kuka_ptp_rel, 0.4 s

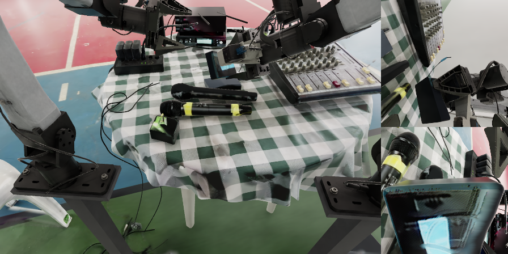R joints 34 83 40 8 -27 -83, 278 -27 133, 34 79 -52, 58 26 77, 61. L joints -12 89 53 -3 67 -44, 318 86 204, 11 -96 -25, -13 -26 96, 89. Camera -252 0 412, 72 11 -68, 10 -99 -5

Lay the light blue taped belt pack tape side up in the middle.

R: PTP_REL {A1 12.06, A2 2.20, A3 10.23, A4 -27.38, A5 16.73, A6 16.62}
R: GRIP(36.9)
L: PTP_REL {A1 0.16, A2 0.34, A3 1.80, A4 -4.06, A5 -0.28, A6 5.77}
L: GRIP(90.1)
